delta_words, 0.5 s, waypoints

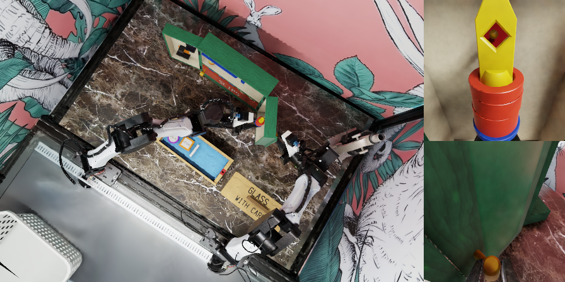R 237 1088 148, -58 37 73, 78 0 62, 16. L 166 1104 201, 99 11 -7, -7 0 -100, 15. Camera 1229, 0 99 12, 100 0 0

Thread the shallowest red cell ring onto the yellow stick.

R right 0 close 6 L right 4 up 1 away 1 tipaway 0 close 7
